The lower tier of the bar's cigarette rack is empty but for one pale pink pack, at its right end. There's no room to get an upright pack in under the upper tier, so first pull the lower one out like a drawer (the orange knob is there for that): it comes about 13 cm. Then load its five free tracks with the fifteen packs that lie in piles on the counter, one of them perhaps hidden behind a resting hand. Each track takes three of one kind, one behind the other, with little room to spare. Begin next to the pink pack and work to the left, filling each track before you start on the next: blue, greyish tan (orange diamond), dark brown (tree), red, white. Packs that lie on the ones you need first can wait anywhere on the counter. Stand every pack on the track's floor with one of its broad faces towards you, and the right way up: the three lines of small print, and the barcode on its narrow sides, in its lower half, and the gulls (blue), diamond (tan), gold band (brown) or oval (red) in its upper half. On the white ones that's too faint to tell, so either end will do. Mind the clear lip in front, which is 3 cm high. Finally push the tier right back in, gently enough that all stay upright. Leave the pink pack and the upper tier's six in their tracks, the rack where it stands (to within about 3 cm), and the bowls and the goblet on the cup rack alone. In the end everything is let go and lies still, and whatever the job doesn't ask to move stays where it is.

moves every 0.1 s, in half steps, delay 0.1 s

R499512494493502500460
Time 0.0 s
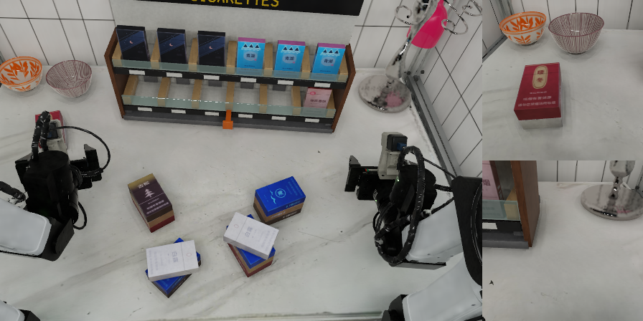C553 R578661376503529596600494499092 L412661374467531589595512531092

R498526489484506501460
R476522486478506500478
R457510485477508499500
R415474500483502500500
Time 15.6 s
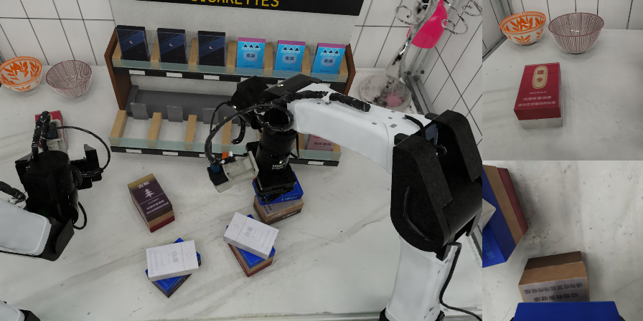C553 R515660359489599497475501597050 L412661374467531589595512530092

R463400557503570570490
R465392568512572574490
R471390574518572576490
R479394573524572575490
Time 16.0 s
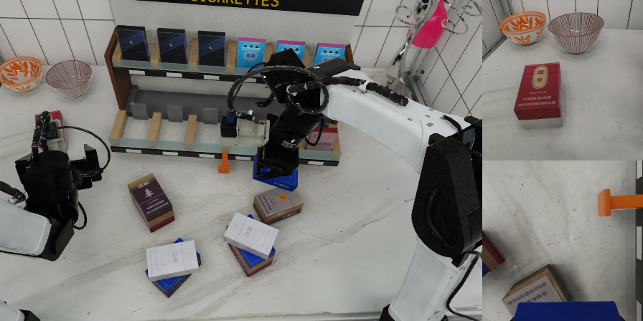C553 R515650367463593507512498599050 L412661374467531589595512530092

R483392578528572575490
R489386582537572574490
R498376588544572574490
R504370586551574574490
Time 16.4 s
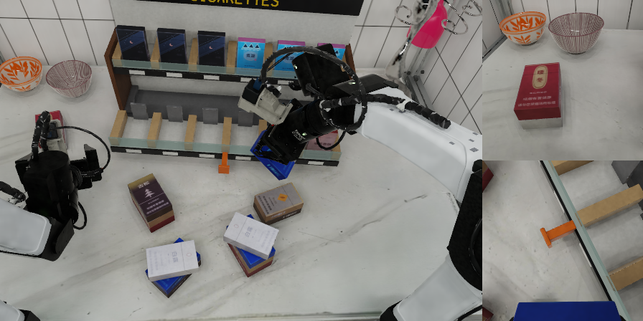C553 R517641374446578532548497587050 L412661374467531589595512530092

R515366583558576571490
R523366579564578569490
R533362576571580566490
R535360563575578564490
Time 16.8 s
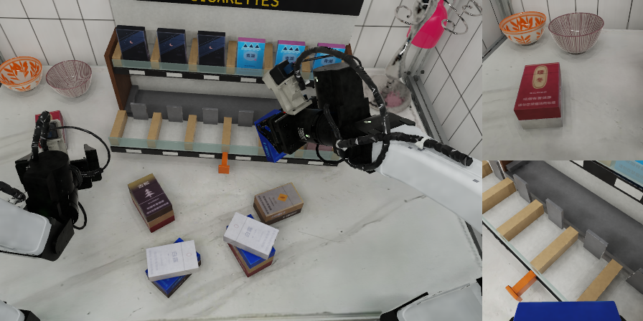C553 R520635381447555565577499563051 L412661374467531589595512530092

R540354554579578562490
R553354546584578561490
R562354538587578560490
R568380535583574552490
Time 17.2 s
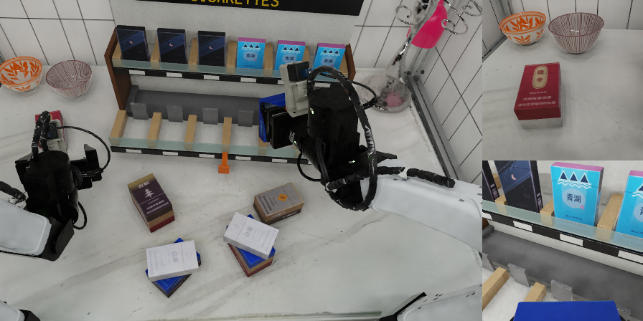C553 R523628386466524591594502535050 L412661374467531589595512530092

R573408528577570546490
R565452533563558532490
R555486536551548521490
R538514536532532510490
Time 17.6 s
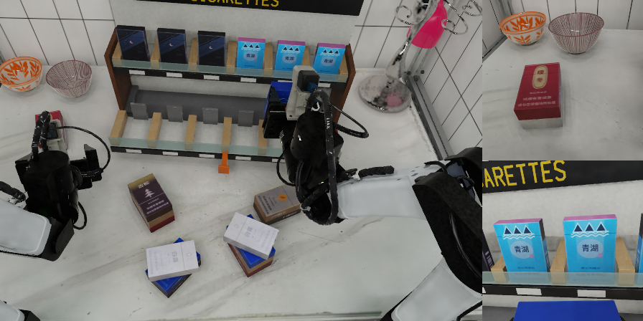C553 R528629392492497600599507508050 L412661374467531589595512530092

R527530538519522504490
R521506529515514503490
R517490524514510505490
R515470513515508506490
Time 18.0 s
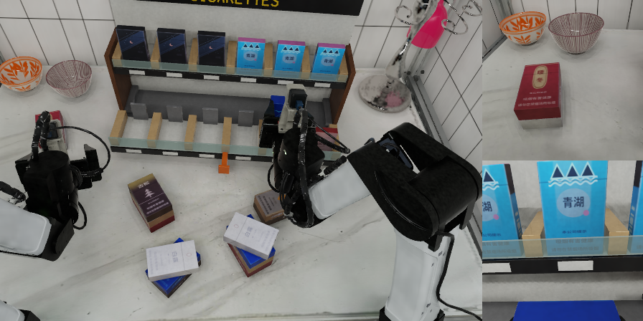C553 R529642397501498600600502499050 L412661374467531589595512530092

R513460509515506506490
R513456506515506506490
R513456506516506509490
R513456506516506509490
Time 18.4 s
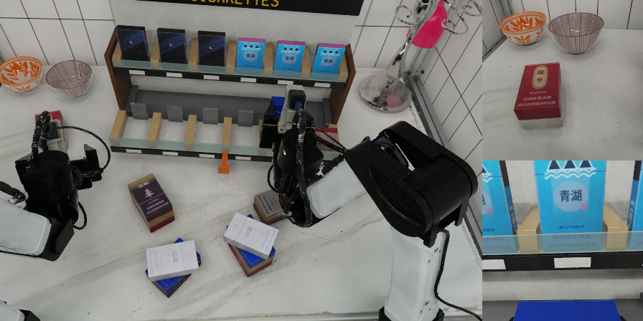C553 R529643398502498600600502498051 L412661374467531589595512530092

R511458505516504509490
R509462504514504507490
R507472500509502504490
R503482499506502502490
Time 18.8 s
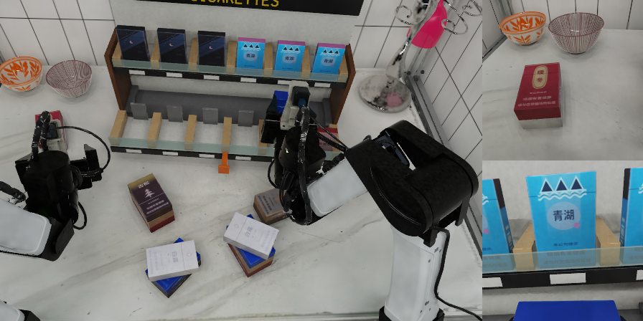C553 R531640398504493600600504496051 L412661374467531589595512530092

R501490498
R500494500
hold
hold
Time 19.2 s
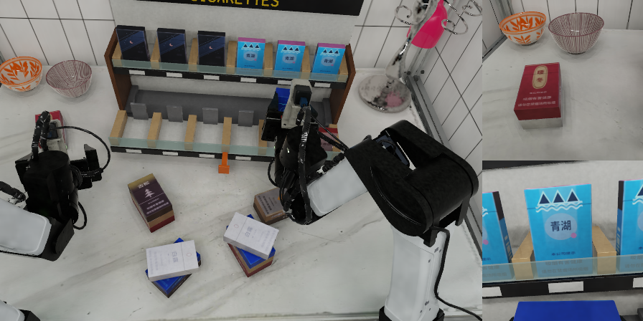C553 R531638398505491599600505496051 L412661374467531589595512530092

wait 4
R502504501
R503506502
R502512501497498498490
R502518501
R501530503492498497490
R499542502489498495490
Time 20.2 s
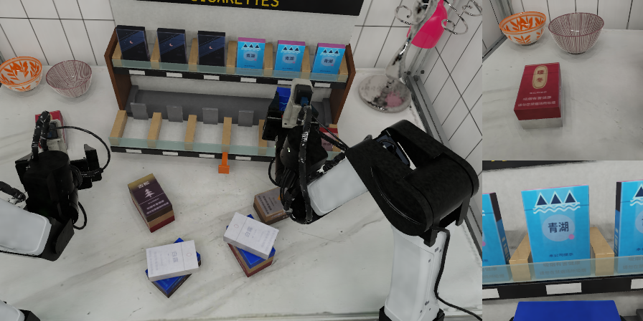C553 R531638399505491599600505495051 L412661374467531589595512530092

R498560503486498493490
R497576505482498490490
R495582511481498489490
R495574514481498489490
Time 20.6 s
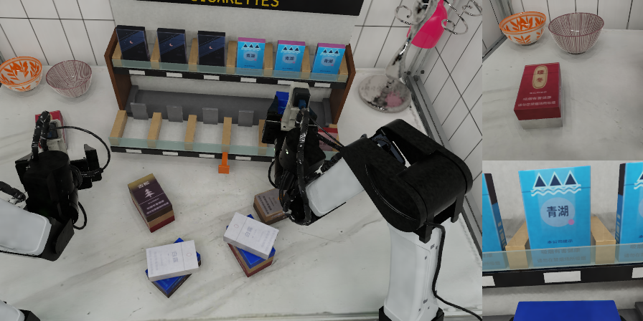C553 R531643399505494600600503495051 L412661374467531589595512530092

R494554515486500493490
R495542514489498495490
R496536509491498496490
R497534505491498496490
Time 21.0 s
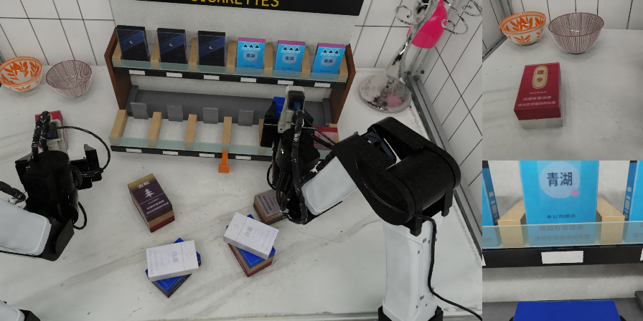C553 R531647401506498600600500494051 L412661374467531589595512530092

R498532503491498496490
R498532503491498496490
R499532502492498497490
R499530502492498497490
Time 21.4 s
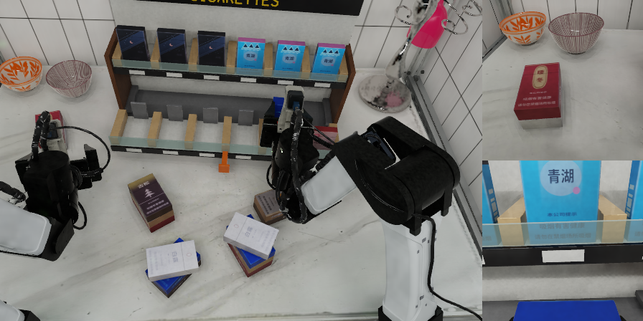C553 R531648401506498600600499494051 L412661374467531589595512530092

R499528502492498497490
R497516501
R496506499
hold
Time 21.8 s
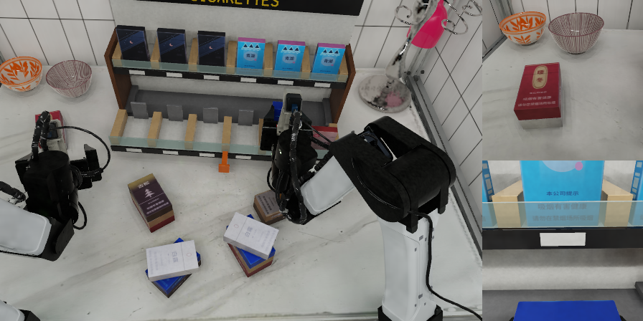C553 R531651401505502600600498495051 L412661374467531589595512530092

hold
hold
hold
R500500500503500499515
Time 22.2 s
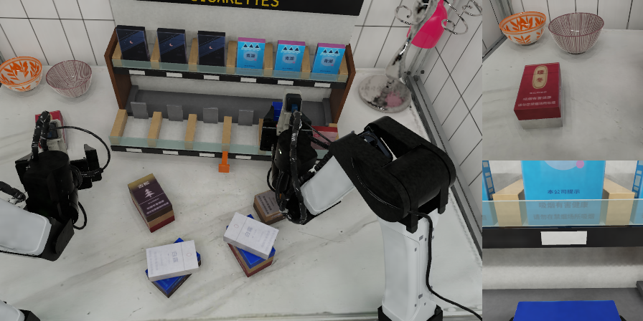C553 R531651401505502600600498495051 L412661374467531589595512530092

R500500500503500499515
R500498500503500499511
R500492500
R501490498
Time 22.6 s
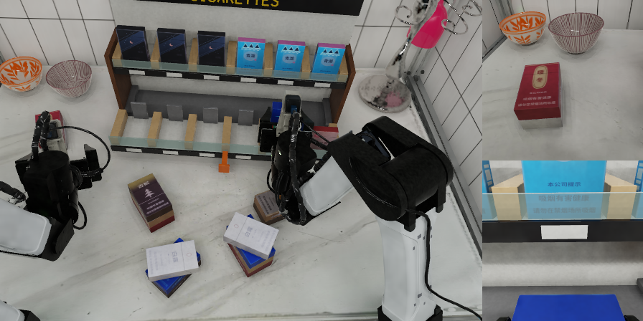C553 R531652401505502600600498495064 L412661374467531589595512530092

R500492500
R500494500
hold
R501494498
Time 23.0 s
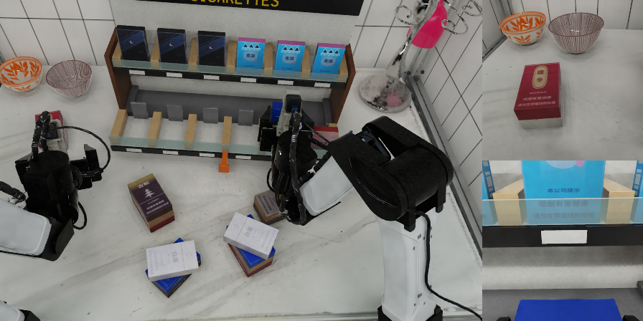C553 R531651401505501600600498495064 L412661374467531589595512530092

R503492499
R502490497497500501500
R501486496492500502500
R496476488478500500500
R494464481467500499500
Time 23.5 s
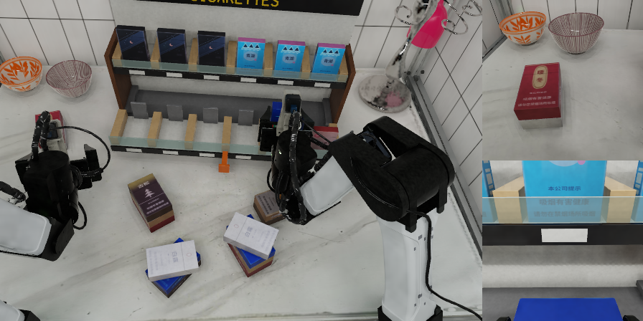C553 R531651401505503600600497495064 L412661374467531589595512530092

R487452469454498500500
R475456459442494499500
R464466443431486494500
R462480428424478491500
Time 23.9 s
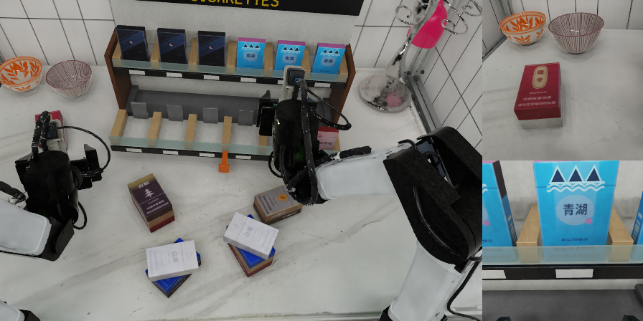C553 R528636399502517599600500498064 L412661374467531589595512530092

R464496407419466488500
R465506388418458485500
R473518370420450482500
R475524356423446478500
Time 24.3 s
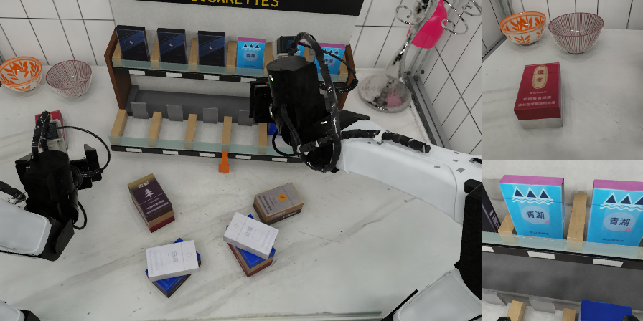C553 R521626391487544589599500515064 L412661374467531589595512530092

R486532347426444473500
R491534343430442471500
R499538344433442466500
R502538346436442463500
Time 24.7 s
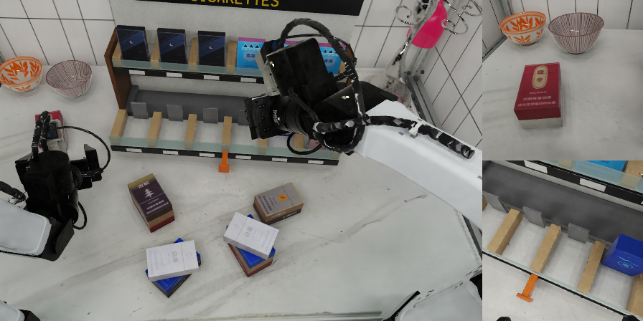C553 R516626375472570565592500540064 L412661374467531589595512530092

R506538351439442458500
R508542355441442455500
R511554361443442449500
R515558365444442444500
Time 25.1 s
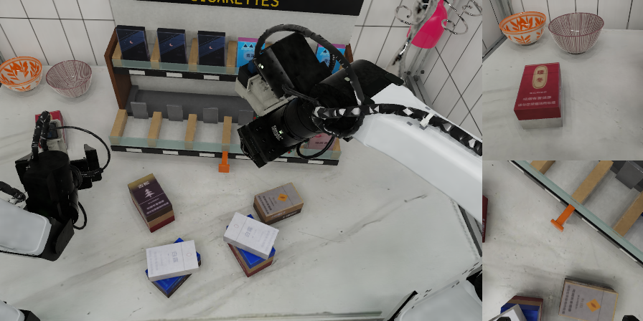C553 R513628359470588538577498564064 L412661374467531589595512530092

R514552378453442445500
R511546389460442448500
R510548405469450454500
R508550418474458460500
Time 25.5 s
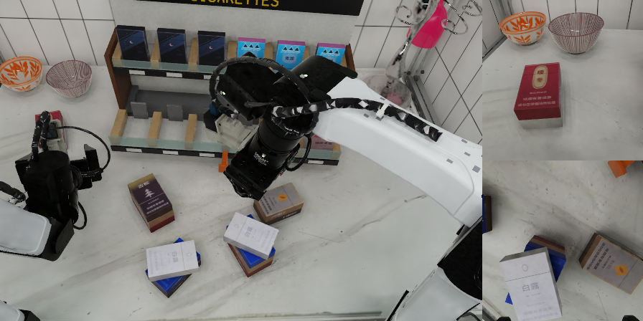C553 R509635345484598514554497584064 L412661374467531589595512530092

R516546438478472468500
R523540453484482474500
R528526466488490479500
R530520470490494483500
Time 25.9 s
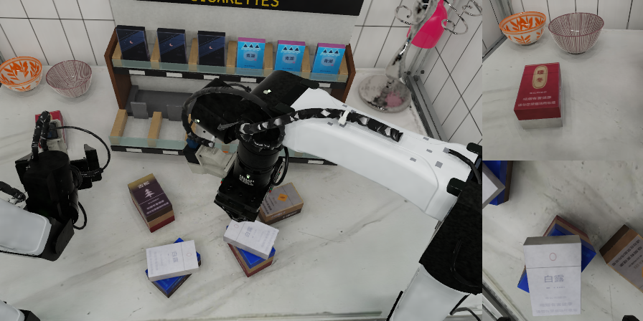C553 R506641339493600505541498591064 L412661374467531589595512530092

R529514476491496484500
R529514476491496484500
R528512478491498484500
R528512478491498484500
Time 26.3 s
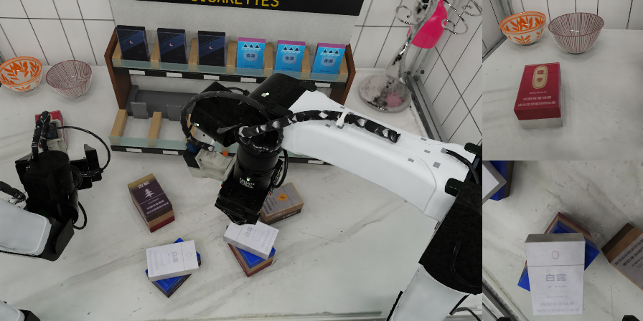C553 R507642338494600504540499592064 L412661374467531589595512530092

R524510480492498487500
R520508485495498489500
R511504491497500493500
R505502496
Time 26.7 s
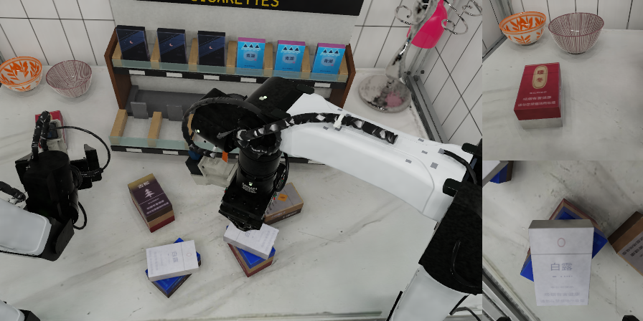C553 R509643336499600501539500592064 L412661374467531589595512530092

hold
hold
hold
hold
R487500508503500507520
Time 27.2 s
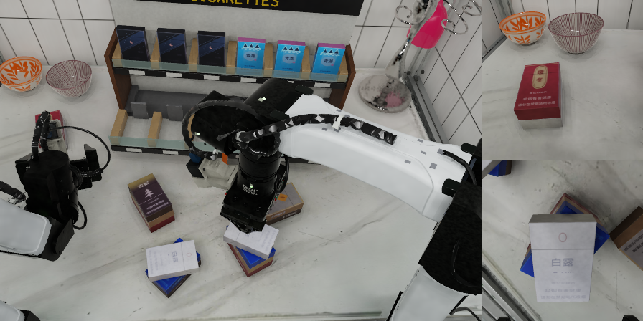C553 R510643336500600501539499592064 L412661374467531589595512530092

R478500514505500513520
R464506521512500528511
R452510528517500539500
R449508528523500548500
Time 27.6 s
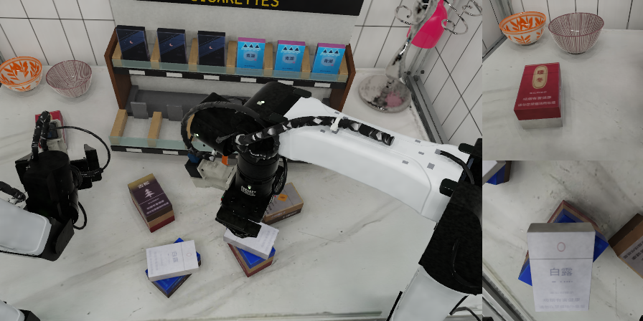C553 R508646336498600502539499592083 L412661374467531589595512530092

R442496531528500558500
R440488531529500564500
R436488533529500566500
R438496533527500563500
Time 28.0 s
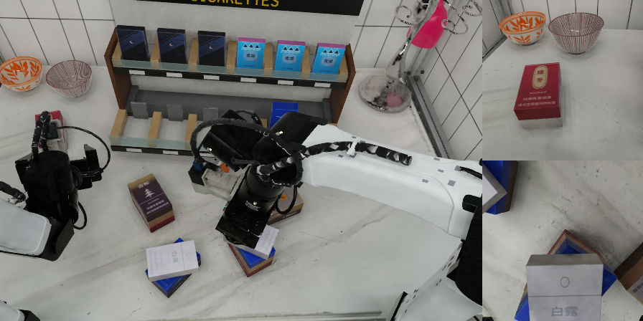C553 R506652337480597511540498592083 L412661374467531589595512530092

R445502530526500557500
R458512522519498542500
R469520517514500532500
R473510515510500524500
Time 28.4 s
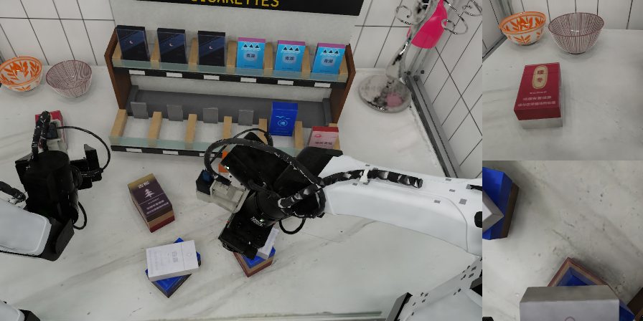C553 R504660337466592517540498592083 L412661374467531589595512530092

R476500513508500520500
R474484516506500519500
R478480514506500516500
R479480512504500515500
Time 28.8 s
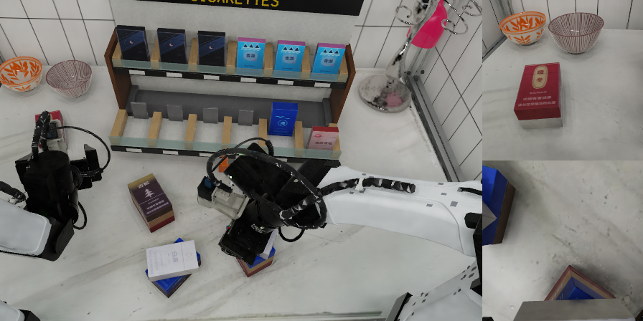C553 R504664337463591519540498592083 L412661374467531589595512530092

R482482512504500515500
R483482510505500513500
R483482510504500512500
R487482508504498512500
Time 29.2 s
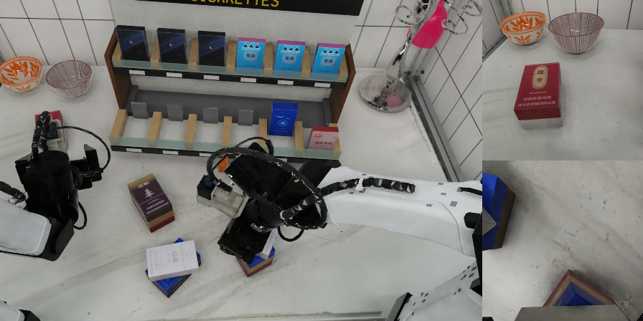C553 R503664338462590519540498592083 L412661374467531589595512530092

R488484506503498509500
R492486504503500507500
R496490499
R498494499
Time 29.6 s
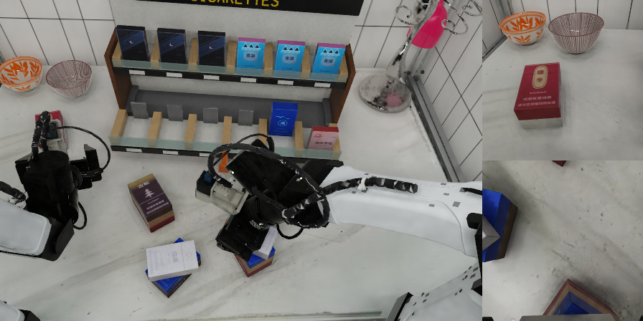C553 R502662339458588520540499591083 L412661374467531589595512530092

hold
hold
hold
hold
R502502501500500500460
